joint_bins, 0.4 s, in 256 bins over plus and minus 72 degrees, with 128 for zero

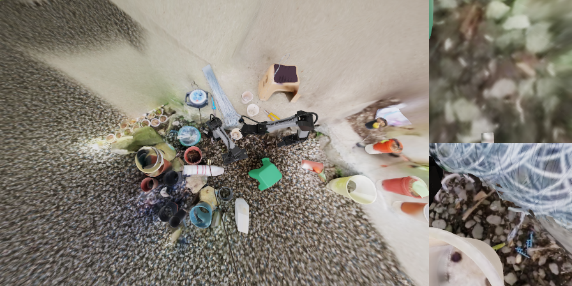R joints 71 118 75 -18 16 45, 197 162 293, 41 34 -84, 41 -90 -16, 6. L joints 20 174 60 73 -18 -20, 368 460 14, 56 53 -64, 72 -69 6, 26. Camera -78 473 1327, 22 -6 -97, -28 -96 0

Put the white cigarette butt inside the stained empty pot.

128 128 128 128 128 128 0 128 128 128 129 128 128 41
